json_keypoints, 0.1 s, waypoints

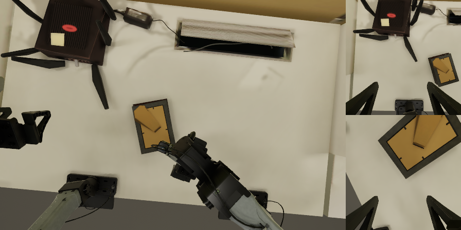R 181 -31 123, 1 30 -95, 94 -32 -9, 91. L 276 359 305, 46 0 -89, 1 -100 1, 91. Camera 298 25 707, 2 -2 -100, 10 -99 2
{"right": {"points": [179.7, -66.9, 237.7, 128.5, -13.1, 128.3, 233.2, -48.8, 118.1]}, "left": {"points": [220.9, 359.5, 411.5, 276.6, 304.0, 305.2, 275.0, 414.9, 304.3]}}

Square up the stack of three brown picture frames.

{"right": {"points": [144.8, -63.8, 224.4, 107.7, -6.1, 111.1, 200.1, -69.4, 104.2]}, "left": {"points": [221.0, 359.3, 411.1, 277.3, 303.6, 305.0, 275.3, 415.2, 304.1]}}
